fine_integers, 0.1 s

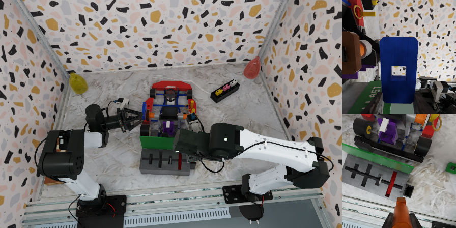R 128 -75 232, 44 14 -89, 21 -98 -5, 19. L 308 119 175, 13 -99 -1, 1 -1 100, 36. Camera -157 17 910, 54 -3 -84, -8 -100 -2
12757,-7461,23195,-29483,-2997,-7084,1892,30777,11919,17544,15783,1103,951,3585

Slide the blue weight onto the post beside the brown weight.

13185,-8569,22428,-30232,-1207,-7781,544,31686,12962,14334,15832,1086,607,2476
